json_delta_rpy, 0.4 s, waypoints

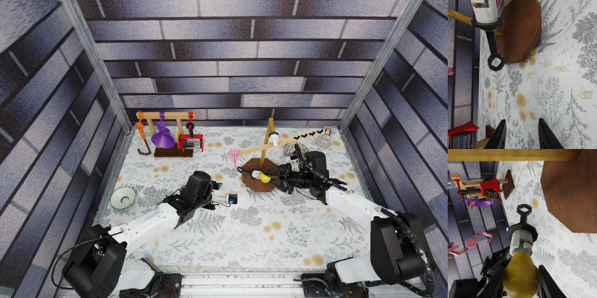R 337 -109 159, 38 81 -44, -26 -36 -90, 38. L 303 76 125, 61 -50 -61, -70 2 -71, 34. Camera -120 59 893, 63 0 -78, 0 -100 0

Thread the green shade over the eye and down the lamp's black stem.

{"right": {"position": {"x": 13.9, "y": -24.5, "z": 17.8}, "rotation": {"roll": -7.2, "pitch": -3.8, "yaw": -3.2}, "grip": 0.00}, "left": {"position": {"x": -37.6, "y": 134.8, "z": -11.1}, "rotation": {"roll": 15.3, "pitch": -0.1, "yaw": 22.1}, "grip": 0.37}}
